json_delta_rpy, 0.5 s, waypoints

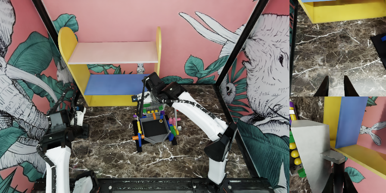R 386 -6 293, 67 13 -73, 71 14 69, 15. L 237 336 223, 64 -6 -77, -10 -99 0, 23. Camera -112 36 878, 64 0 -77, -1 -100 0

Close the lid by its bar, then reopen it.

{"right": {"position": {"x": 1.3, "y": -0.4, "z": 1.3}, "rotation": {"roll": -0.4, "pitch": 1.2, "yaw": -0.1}, "grip": 0.00}, "left": {"position": {"x": 0.2, "y": -0.1, "z": 0.2}, "rotation": {"roll": 0.0, "pitch": 0.0, "yaw": -0.1}, "grip": 0.26}}
